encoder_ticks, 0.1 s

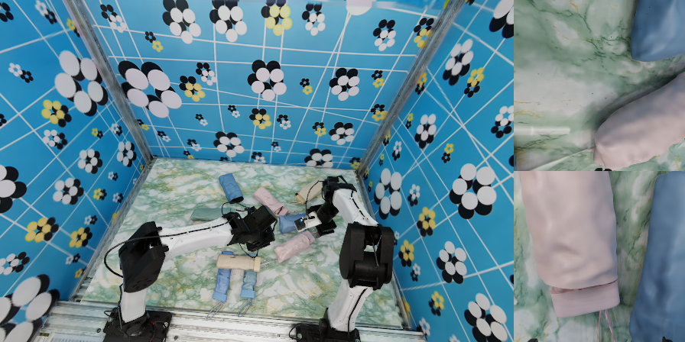R joints -1 109 84 -67 -12 -116, 347 -281 83, -3 20 -98, 91 40 6, 68. L joints -55 113 86 -33 1 -74, 275 -100 93, 26 -41 -87, 25 -84 47, 0. Camera -75 -69 874, 67 3 -74, 7 -100 2
2032,3288,3006,1284,1915,726,68,1421,3337,3025,1676,2061,1204,0

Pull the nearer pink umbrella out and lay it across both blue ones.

2028,3301,3009,1253,1928,722,70,1418,3341,3022,1677,2046,1194,0
